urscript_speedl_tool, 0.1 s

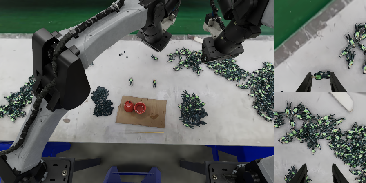R 236 467 298, -2 99 12, 98 0 18, 45. L 62 498 376, 20 95 24, 77 0 -64, 33. Camera 548, -2 93 36, 100 2 0

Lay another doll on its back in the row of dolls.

speedl(in_tool([0.000, 0.000, 0.000, 0.00, 0.00, 0.00]), a=5) # right
rq_move(131) # right
speedl(in_tool([0.004, 0.003, -0.009, 0.00, 0.00, 0.00]), a=5) # left
rq_move(181) # left
